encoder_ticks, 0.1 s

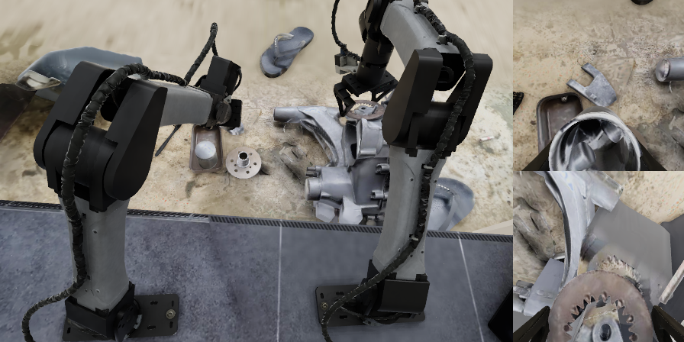R joints -6 145 130 -82 5 -28, 451 -295 192, -14 -8 -99, 38 -92 2, 93. L joints -24 127 76 -7 -8 -14, 472 45 141, 54 -9 -84, -14 -99 2, 56. Camera 18 2 776, 41 -5 -91, -5 -100 3
1978,3700,3523,1111,2109,1725,93,1774,3493,2908,1972,1961,1888,56

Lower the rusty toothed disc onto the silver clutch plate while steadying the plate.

1978,3700,3523,1111,2109,1725,93,1822,3521,2898,1963,1963,1891,15
